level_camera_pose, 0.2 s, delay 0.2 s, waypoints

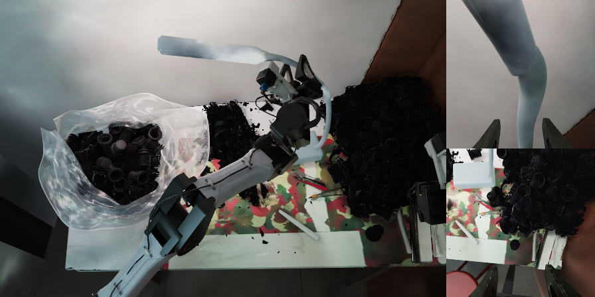R 344 631 244, -6 86 51, 99 -1 13, 51. L 129 607 557, 6 -22 97, 69 -70 -20, 46. Camera 889, -5 87 49, 100 6 0
R586658311494586551599499513051 L532652389506478597569430480046

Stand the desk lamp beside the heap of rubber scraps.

R586658311494585552599499513052 L531654378505478597569430481046
